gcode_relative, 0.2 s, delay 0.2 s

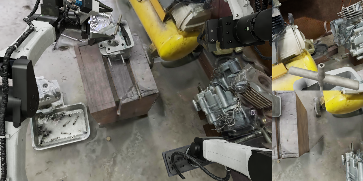R 279 -313 627, 46 1 -89, -1 -100 -2, 94. L 483 -76 472, -19 -98 -10, -95 20 -22, 94. Camera 50 20 1025, 31 -21 -93, -26 -96 13

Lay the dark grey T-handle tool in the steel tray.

T2 G91 G1 X-2.5 Y-6.5 Z-0.6 A0.1 B0.1 C-0.2 S94.0
